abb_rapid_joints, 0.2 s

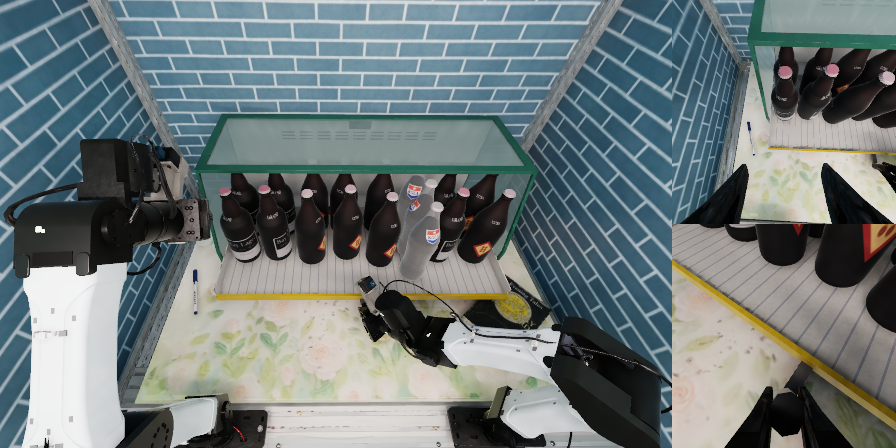R joints 53 87 33 11 11 10, 256 -28 77, 61 45 -65, 61 -79 2, 23. L joints 3 77 113 -82 0 0, 288 322 401, 69 4 -72, 5 -100 0, 64. Camera -61 61 798, 65 -2 -76, -1 -100 1
T_ROB_R: MoveAbsJ [53.4,86.5,33.4,11.3,11.3,9.7], vmax, fine, tool0;
T_ROB_R: g_MoveTo 23.1;
T_ROB_L: MoveAbsJ [2.8,77.2,112.9,-82.2,-0.3,0.0], vmax, fine, tool0;
T_ROB_L: g_MoveTo 63.6;

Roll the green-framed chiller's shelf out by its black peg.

T_ROB_R: MoveAbsJ [60.9,80.6,29.1,7.8,15.5,14.1], vmax, fine, tool0;
T_ROB_R: g_MoveTo 0.0;
T_ROB_L: g_MoveTo 62.2;
